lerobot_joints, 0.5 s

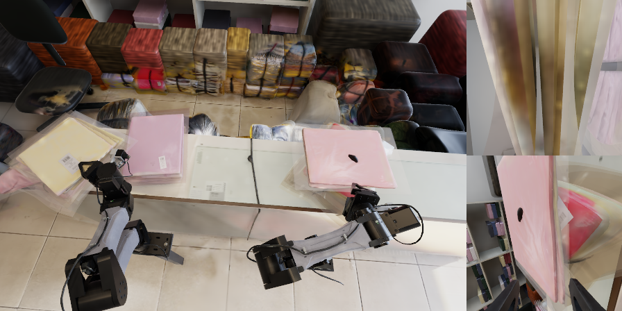R joints -69 44 42 -56 -45 42, 182 -413 202, 80 -9 -59, -59 6 -81, 53. L joints 18 47 10 27 -45 84, 208 489 185, 44 89 -12, -9 -9 -99, 30. Camera -111 -38 937, 48 3 -88, 8 -100 1
{"right_j1.pos": -68.8, "right_j2.pos": 43.9, "right_j3.pos": 42.5, "right_j4.pos": -55.5, "right_j5.pos": -45.1, "right_j6.pos": 41.5, "right_grip.pos": 58, "left_j1.pos": 17.6, "left_j2.pos": 47.0, "left_j3.pos": 9.7, "left_j4.pos": 27.0, "left_j5.pos": -45.3, "left_j6.pos": 84.1, "left_grip.pos": 32}

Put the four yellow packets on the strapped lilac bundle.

{"right_j1.pos": -68.8, "right_j2.pos": 43.9, "right_j3.pos": 42.5, "right_j4.pos": -55.5, "right_j5.pos": -45.1, "right_j6.pos": 41.5, "right_grip.pos": 59, "left_j1.pos": 31.0, "left_j2.pos": 72.1, "left_j3.pos": 9.9, "left_j4.pos": 56.6, "left_j5.pos": -39.8, "left_j6.pos": 86.9, "left_grip.pos": 27}
